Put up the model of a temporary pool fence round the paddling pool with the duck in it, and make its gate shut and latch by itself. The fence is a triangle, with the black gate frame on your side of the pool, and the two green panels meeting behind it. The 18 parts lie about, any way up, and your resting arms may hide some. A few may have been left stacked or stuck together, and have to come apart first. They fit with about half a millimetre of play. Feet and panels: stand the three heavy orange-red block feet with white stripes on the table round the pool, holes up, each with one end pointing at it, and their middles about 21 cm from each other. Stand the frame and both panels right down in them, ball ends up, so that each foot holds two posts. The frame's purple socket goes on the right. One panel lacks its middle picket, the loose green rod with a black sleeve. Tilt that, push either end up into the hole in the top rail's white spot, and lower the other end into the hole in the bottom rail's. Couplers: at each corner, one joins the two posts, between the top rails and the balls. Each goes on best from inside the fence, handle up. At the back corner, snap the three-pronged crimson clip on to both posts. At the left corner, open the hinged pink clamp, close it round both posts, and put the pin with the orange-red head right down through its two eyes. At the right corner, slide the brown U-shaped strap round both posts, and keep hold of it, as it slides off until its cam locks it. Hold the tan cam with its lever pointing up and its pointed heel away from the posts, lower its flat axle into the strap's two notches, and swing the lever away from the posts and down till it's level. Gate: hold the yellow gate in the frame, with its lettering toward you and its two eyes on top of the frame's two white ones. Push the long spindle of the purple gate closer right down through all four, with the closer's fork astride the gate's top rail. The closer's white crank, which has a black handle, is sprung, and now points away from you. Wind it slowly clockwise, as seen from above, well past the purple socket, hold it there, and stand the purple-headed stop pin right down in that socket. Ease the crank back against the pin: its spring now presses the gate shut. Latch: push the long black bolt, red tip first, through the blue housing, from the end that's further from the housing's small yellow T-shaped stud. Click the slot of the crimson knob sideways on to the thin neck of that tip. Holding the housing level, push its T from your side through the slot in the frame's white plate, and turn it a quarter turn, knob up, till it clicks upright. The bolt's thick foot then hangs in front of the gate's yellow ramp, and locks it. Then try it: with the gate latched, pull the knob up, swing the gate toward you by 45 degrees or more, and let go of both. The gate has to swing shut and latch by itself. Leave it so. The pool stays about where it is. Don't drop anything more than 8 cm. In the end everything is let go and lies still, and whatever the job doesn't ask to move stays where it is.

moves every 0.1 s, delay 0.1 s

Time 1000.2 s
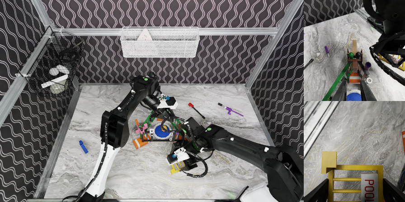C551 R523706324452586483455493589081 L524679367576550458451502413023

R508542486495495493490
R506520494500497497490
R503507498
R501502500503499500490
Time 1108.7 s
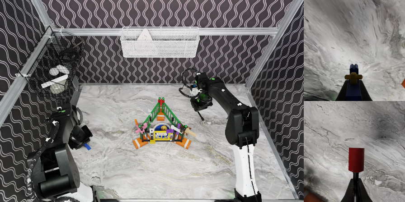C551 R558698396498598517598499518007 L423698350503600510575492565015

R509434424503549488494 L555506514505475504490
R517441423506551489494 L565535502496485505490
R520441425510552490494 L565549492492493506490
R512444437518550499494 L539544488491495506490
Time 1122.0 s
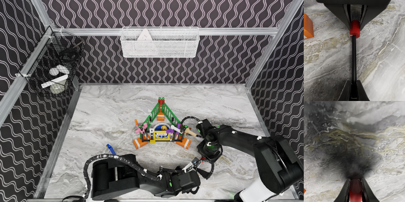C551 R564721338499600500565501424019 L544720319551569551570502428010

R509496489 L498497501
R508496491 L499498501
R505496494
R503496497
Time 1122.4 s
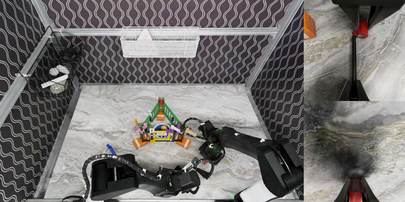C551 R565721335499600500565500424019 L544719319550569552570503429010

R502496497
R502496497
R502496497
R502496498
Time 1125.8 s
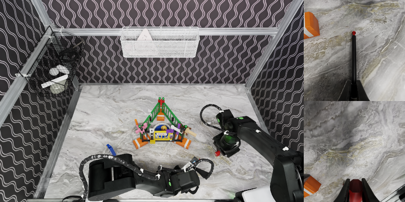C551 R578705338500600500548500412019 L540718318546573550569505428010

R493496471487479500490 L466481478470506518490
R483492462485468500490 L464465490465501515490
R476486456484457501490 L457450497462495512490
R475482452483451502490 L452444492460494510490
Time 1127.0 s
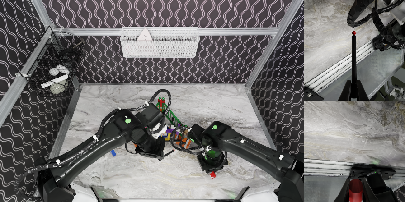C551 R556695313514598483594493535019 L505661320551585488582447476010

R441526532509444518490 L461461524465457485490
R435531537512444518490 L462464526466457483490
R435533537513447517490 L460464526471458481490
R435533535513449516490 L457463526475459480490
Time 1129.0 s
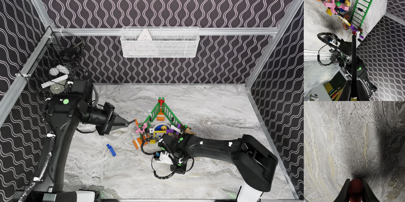C551 R527718325500600502527498596019 L476642342576563514542435563010

hold
R499503500
R498505501
R498506501500500501490
R500506500
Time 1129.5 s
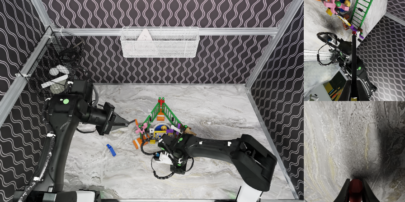C551 R526720325500600501527499596019 L476642342576563514542435563010

R501506500500500500490
R500505500
R499503501
hold
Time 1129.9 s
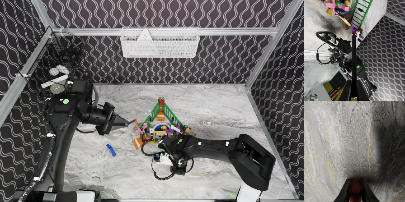C551 R527721325500600501527499596019 L476642342576563514542435563010

hold
hold
hold
R500500500500501500516
R501500500500501500516
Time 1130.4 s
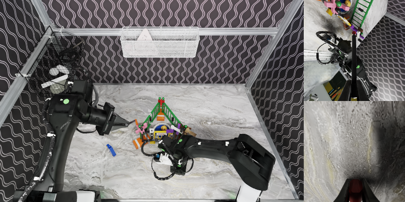C551 R527721325500600501527499596022 L476642342576563514542435564010

R501500500500500500512
hold
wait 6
R508492496498501496506
R515483491496501493506
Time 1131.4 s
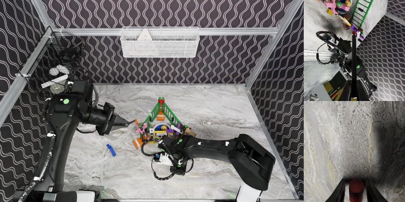C551 R527721325500600500527500596036 L476642342576563514542435564010

R493470511506502503500
R469457534516504513500
R439454552527506524500
R424458558532507529500
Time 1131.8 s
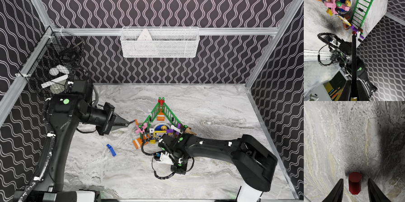C551 R523715329496600508528494596039 L476642342576563514542435564010

R420469549530507530500
R419475542528507530500
R423479535524507529500
R428481530521508528500
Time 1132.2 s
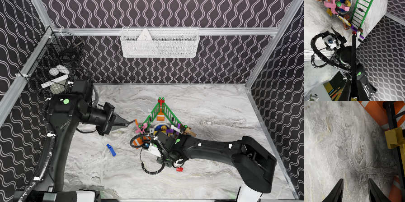C551 R506711339476592530534479592039 L476642342576563514542435563010

R434478525519508529500
R438475522518508530500
R442474518517507530500
R445474515515507530500
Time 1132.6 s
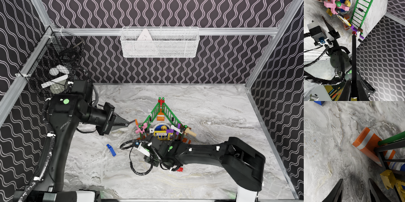C551 R490710343460579545543473586039 L476642342576563514542435563010

R449474510514507530500
R451472507513507531500
R455469505512507532500
R456465504511507534500
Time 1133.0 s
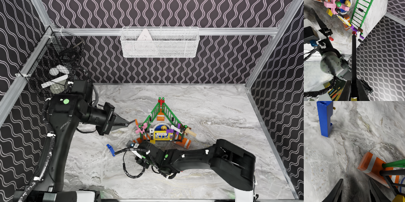C551 R477709344445562556553474581039 L476642342576563514542435563010

R458457503511507538500
R459451501510507542500
R463458493508506542500
R467466487506505542500
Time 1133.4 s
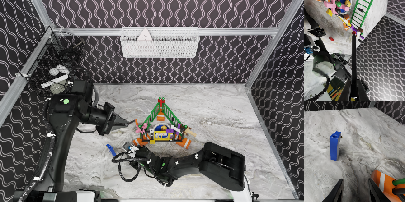C551 R467705343433540563562484577039 L476642342576563514542435563010

R474495479501502529500
R480518476498500518500
R477511494498501514500
R473498514500503515500
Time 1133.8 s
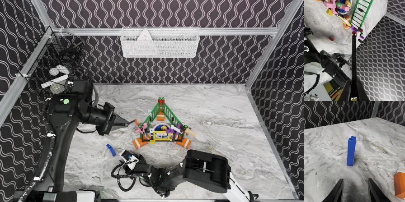C551 R462712336428532562563493577039 L476642342576563514542435563010

R474481520502504515500
R479470516503504515500
R488472509502503513500
R491477506502502511500
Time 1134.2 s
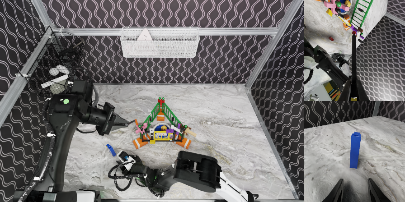C551 R458715338427529563564496576039 L476642342576563514542435563010

R491479506501502510500
R492480505501502509500
R493483504501502508500
R495488503501501505500
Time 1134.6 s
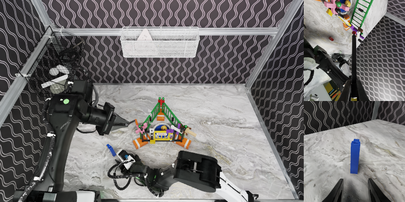C551 R456712339427525563565499576039 L476642342576563514542435563010

R498495502
hold
hold
R500503500
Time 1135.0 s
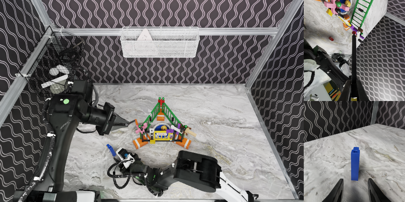C551 R455709339426521564566501575039 L476642342576563514542435563010

R500502500
hold
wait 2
R491506505500504498496
R482510510499509496500
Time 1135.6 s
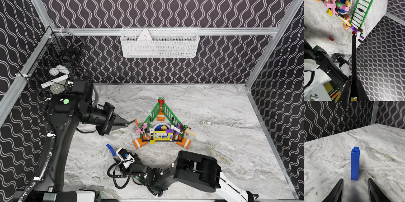C551 R454709340427521565566501575038 L476642342576563514542435563010

R480512514499508496500
R486513515499506495500
R491513513499504496500
R491510515499503498500
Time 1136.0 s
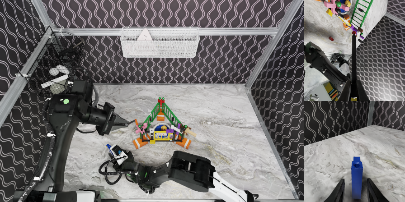C551 R447710345431520570571500570036 L476642342576563514542435563010

R495507510
R500506507
R502505502
R501505499
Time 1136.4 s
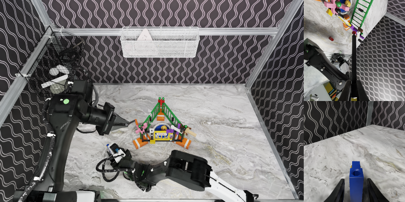C551 R446711348432520571572501569036 L476642342576563514542435563010

R501505499
R501504499
R501504500
R501503500
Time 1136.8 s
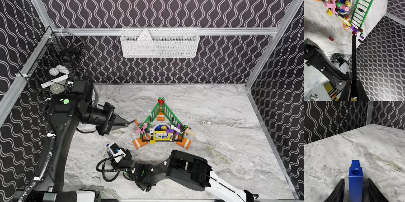C551 R446712347432521571572500569036 L476642342576563514542435563010

R501502500
hold
hold
hold
R500501500500500500472
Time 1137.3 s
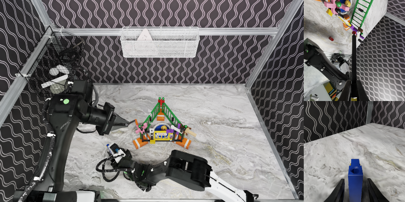C551 R446712348433522571572500569036 L476642342576563514542435563010

R500501500500500500472
R500501500500500500486
R500500500500500500492
R500500500500500500492
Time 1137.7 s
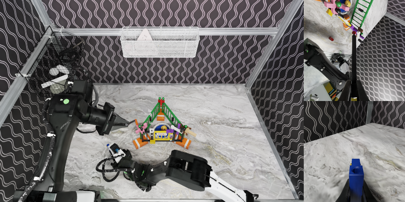C551 R446712348433522571572500569016 L476642342576563514542435563010

R500500500500500500492
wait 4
L482500511500492500490
L463500521500483500490
L441500527500473500490
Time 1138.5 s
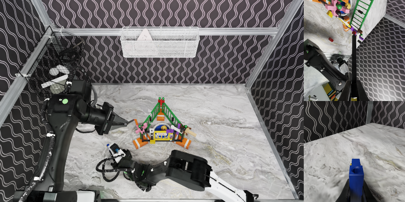C551 R446712348433522571572500569016 L473642344575563518539435565010

L430500527500470500490
L425500520500468500490
L423500514500468500490
L430500506500472500490
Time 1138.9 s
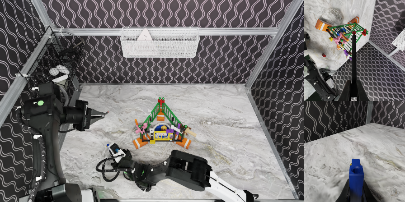C551 R446712348433522571572500569016 L448642353563563544513435575010

L437500501500475500490
L463500499500486500490
L485501500499494500490
hold
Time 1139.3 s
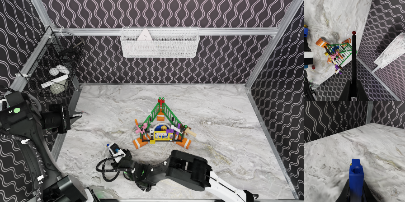C551 R446712348433522571572500569016 L428642353549563560492435575010

L501501502
L501501502
L501501502
L501500502
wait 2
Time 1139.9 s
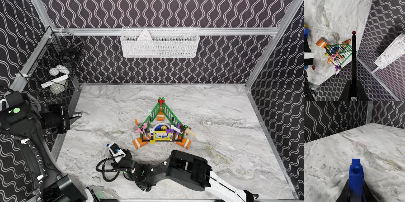C551 R446712348433522571572500569016 L428643354549564560492435576011

hold
L501498500
hold
hold
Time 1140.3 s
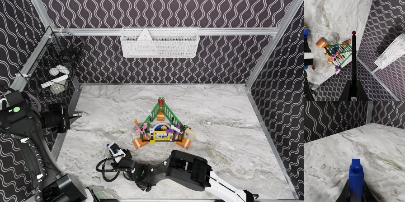C551 R446712348433522571572500569016 L428642354549564560492435576011

hold
hold
R501498498499499498490
R502495497497499495490
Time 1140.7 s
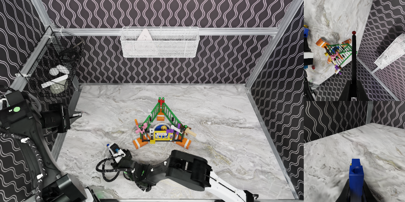C551 R446712348433522571572500569016 L428642354549564560491436576011

R501489497494498495490
R501483497490497495490
R501458507488497500490
R501433516486498507490
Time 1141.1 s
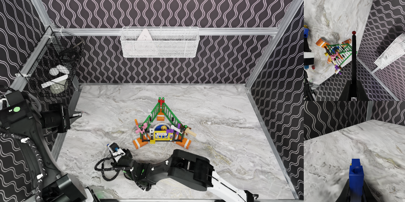C551 R447712347434530569572501569016 L428642354549564560491436576011

R503409523486499513490
R505393525487500518490
R510395516485498519490
R514405509482496517490
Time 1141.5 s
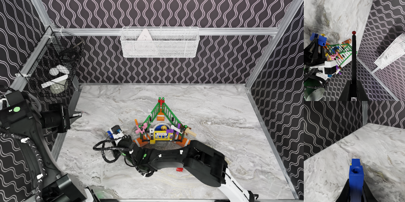C551 R449686358432530567573519565016 L428642354549564560491436576011

R519417497473491517490 L499500500500499500490
R522421489466487518490 L498501500499498500490
R530433492457487520490 L517499500499504500490
R535443496452488521490 L537497500499510500490
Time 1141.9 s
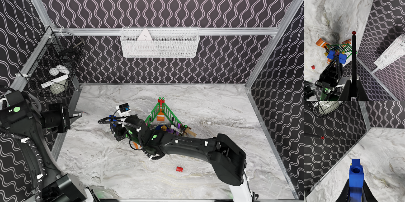C551 R456664361424534555564549559016 L429643354549565559491437577011

R537472497446490517490 L559494496500518500490
R535496493442490513490 L568492491500521500490
R532508483439490510490 L569492484500521500490
R532508478438491509490 L567492479500521500490
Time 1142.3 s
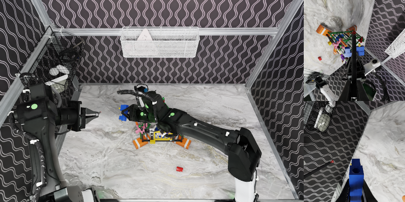C551 R470662368418546534554581523016 L452640351562565544512437576011

R532499475438493510490 L563491473501521500490
R532494474439495510490 L561491469501521500490
R533490475438496509490 L559488469506522499490
R535485476439497509490 L559484469510524497490
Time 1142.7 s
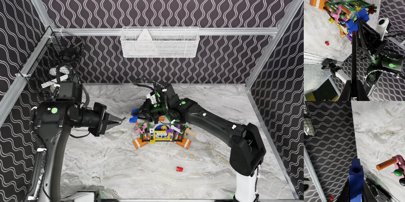C551 R481666366414550506547584472016 L475637339573564524534436569011

R534481482444499509490 L539502484505516498490
R534481487449500508490 L521522498497507500490
R528482494462501507490 L506525509495500502490
R523483499473501506490 L503516510497499501490
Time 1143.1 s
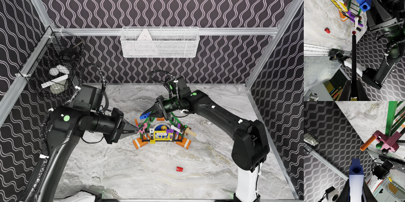C551 R492664366410543491539566436016 L486638332576563514543434562011

R512485495484499505490 L502505509
R505487492491497505490 L501503507
R499488489495496504490 L501504506
R499489489497496504490 L501504505
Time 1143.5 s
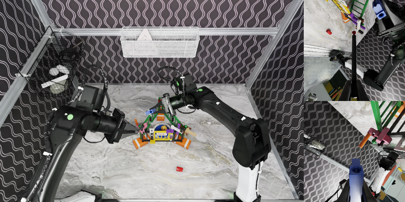C551 R497662369409539488534556424016 L486640333576563514543435563011

R499490490498496504490 L501504504
R499490490498496504490 L501503504
R499491491499496503490 L500502503
R499493493499497502490
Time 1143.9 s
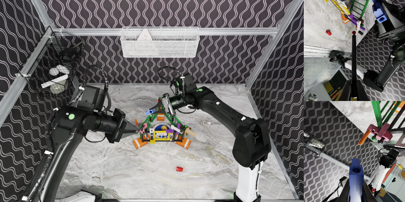C551 R496661367408537486534555424016 L486641334576563514543435563011

R500494495
R499494497
R499495499
R499496499
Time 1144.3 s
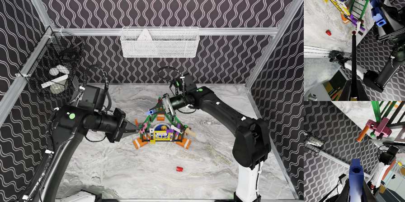C551 R496660366408536484535554423016 L486641334576563514543435563011

R500497500
hold
hold
hold
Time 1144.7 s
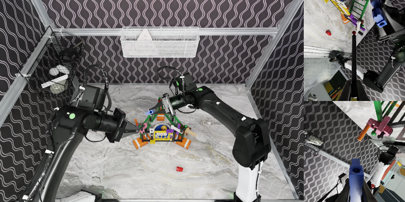C551 R496660366408536484535555424016 L486641334576563514543435563011

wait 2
L502497502499500501490
L504494506498500501490
L506490510
L506487512
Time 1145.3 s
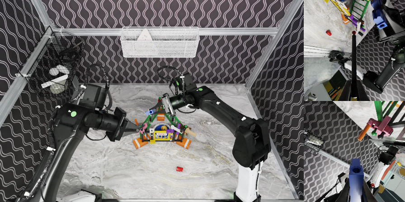C551 R496660366408536484535555424016 L487641336576564513543436564011

L506486511499499500490
L506486510
L506486510
L506487510498499501490
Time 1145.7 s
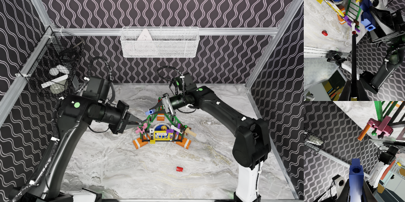C551 R496660366408536484535555424016 L489638340576564513543436564011

L506486512499499501490
L507486514500500500490
L505490509
L502494503
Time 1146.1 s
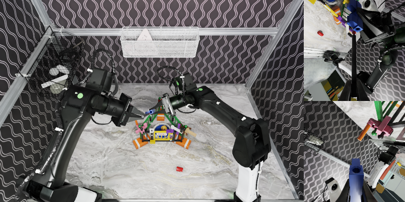C551 R496660366408536484535555424016 L492634346576563513543436564011

L500496498
L500495497
L500495498
L500495498
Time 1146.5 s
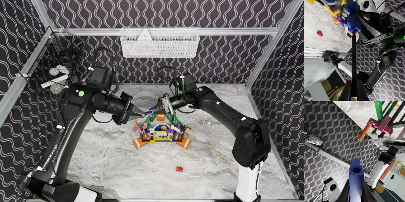C551 R496660366408536484535555424016 L492634346576564512543436564011

L501496499
hold
hold
hold
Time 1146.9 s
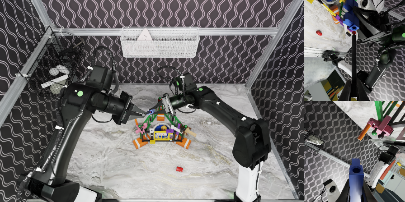C551 R496660366408536484535555424016 L492632345576563512543436564011

hold
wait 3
L502500501501499501490
L504499502
L504500503501498501490
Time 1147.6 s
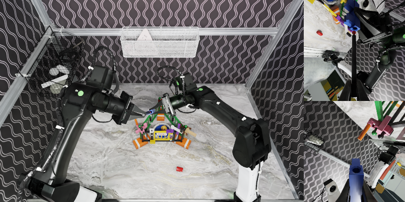C551 R496660366408536484535555424016 L492633345576564512543437564011

L502500506
L501502507
L500503508
L501504508
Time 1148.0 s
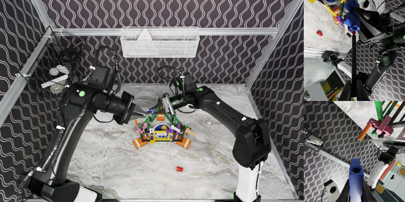C551 R496660366408536484535555424016 L493633346575565513543437565011

L501506509
L501508509
L501509509
L501510508
